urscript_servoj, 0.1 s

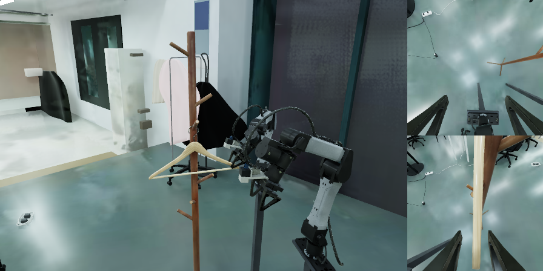R joints 57 73 70 -52 32 43, 248 -96 1124, 72 12 -69, 9 -99 -7, 45. L joints 13 76 98 -85 6 11, 271 356 1188, 47 1 -88, 1 -100 -1, 93. Camera 590 1188 1702, -15 -94 -31, -99 15 1
servoj([0.9910, 1.2732, 1.2260, -0.9070, 0.5659, 0.7422]) # right
rq_move(133) # right
servoj([0.2300, 1.3318, 1.7151, -1.4756, 0.0993, 0.1982]) # left
rq_move(0) # left

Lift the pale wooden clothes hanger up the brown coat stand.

servoj([0.9895, 1.2803, 1.2315, -0.9270, 0.5614, 0.7454]) # right
rq_move(132) # right
